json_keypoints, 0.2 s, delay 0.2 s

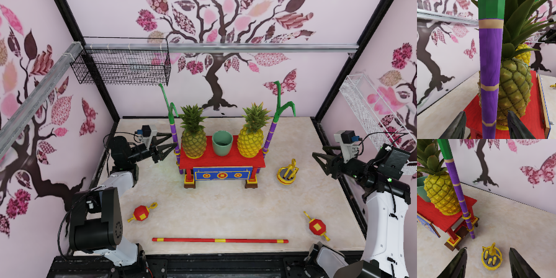R 296 -322 301, 80 49 -34, 53 -85 0, 50. L 386 198 257, 45 -89 3, -89 -45 -1, 49. Camera -118 65 880, 63 -1 -77, -1 -100 0
{"right": {"points": [200.0, -380.8, 341.9, 277.5, -291.7, 300.8, 314.3, -351.3, 300.7]}, "left": {"points": [332.8, 304.8, 253.7, 355.6, 182.1, 257.2, 417.3, 213.0, 257.8]}}

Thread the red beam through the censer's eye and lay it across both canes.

{"right": {"points": [200.0, -380.5, 341.9, 277.7, -291.8, 300.7, 314.2, -351.0, 300.7]}, "left": {"points": [297.2, 330.9, 251.4, 323.6, 208.7, 253.1, 384.8, 241.8, 249.6]}}
